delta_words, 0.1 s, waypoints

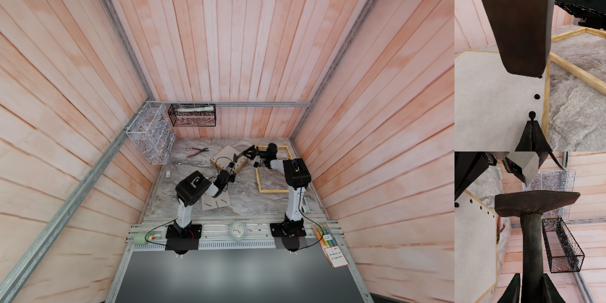R 132 706 564, -100 -1 9, 1 -100 8, 21. L 57 806 494, 49 28 82, 86 0 -52, 1. Camera 878, 1 77 63, 100 -1 0

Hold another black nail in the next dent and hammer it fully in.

R right 2 down 2 near 1 tipnear 1 close 21 L tipnear 1 close 1
